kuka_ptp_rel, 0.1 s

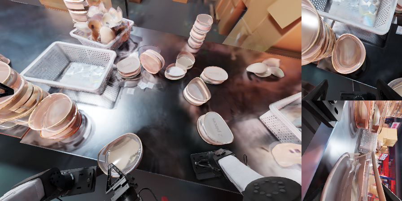R joints 108 118 57 7 69 -40, 26 113 70, 82 49 -30, 24 18 95, 74. L joints 17 69 93 -88 7 13, 228 357 312, 44 1 -90, 3 -100 0, 74. Camera 59 10 530, 47 -12 -87, -12 -99 7

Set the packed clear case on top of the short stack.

R: PTP_REL {A1 -0.03, A2 0.03, A3 -0.03, A4 0.12, A5 -0.03, A6 -0.04}
R: GRIP(69.3)
L: GRIP(73.5)
